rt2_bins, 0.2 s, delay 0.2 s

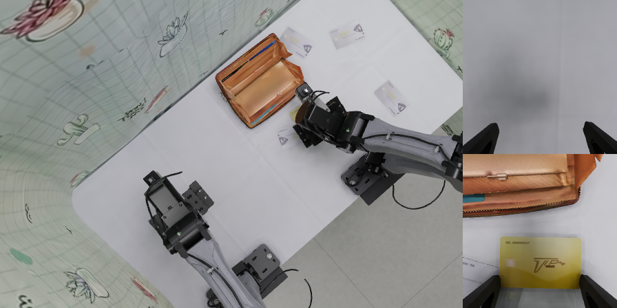R 195 -178 20, 37 -9 -92, -10 -99 5, 86. L 241 224 118, 25 0 -97, 0 -100 0, 91. Camera 173 115 1280, 7 -5 -100, -65 -76 0

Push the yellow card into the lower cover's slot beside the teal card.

0 128 129 128 128 128 128 36 128 128 128 128 128 128 1
